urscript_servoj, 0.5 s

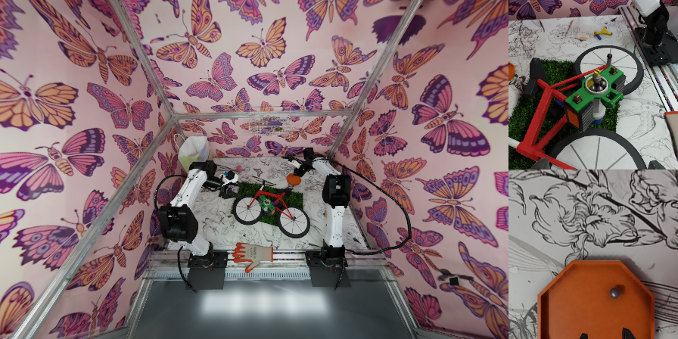R joints 4 132 112 -51 -16 -42, 518 -234 70, 29 31 -91, 74 -67 1, 19. L joints -5 94 86 -90 65 98, 257 134 272, -12 -91 -41, -99 13 0, 59. Camera -116 49 883, 64 1 -77, 0 -100 -2
servoj([0.0649, 2.3057, 1.9482, -0.8974, -0.2784, -0.7409]) # right
rq_move(203) # right
servoj([-0.0813, 1.6470, 1.4974, -1.5654, 1.1322, 1.7116]) # left
rq_move(94) # left

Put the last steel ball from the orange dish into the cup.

servoj([0.0540, 2.3159, 1.9679, -0.9248, -0.2774, -0.7568]) # right
rq_move(200) # right
rq_move(93) # left
